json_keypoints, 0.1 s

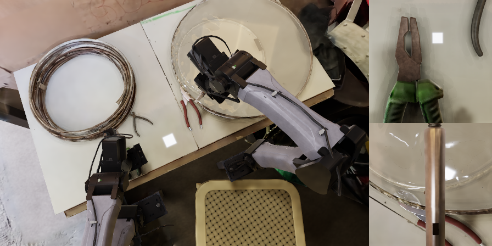R 272 -169 160, 30 -7 -95, -87 -43 -24, 13. L 195 165 50, 34 -7 -94, -1 -100 7, 80. Camera 70 10 796, 19 -9 -98, -42 -91 0
{"right": {"points": [235.8, -161.1, 273.8, 286.0, -161.9, 163.6, 257.5, -176.1, 155.6]}, "left": {"points": [153.8, 174.0, 162.3, 194.2, 115.3, 53.5, 195.3, 215.2, 46.2]}}

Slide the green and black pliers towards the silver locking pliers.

{"right": {"points": [226.1, -124.6, 259.5, 271.0, -130.6, 148.0, 254.3, -140.7, 143.6]}, "left": {"points": [136.2, 181.6, 165.4, 185.2, 119.4, 62.3, 187.0, 219.1, 51.8]}}
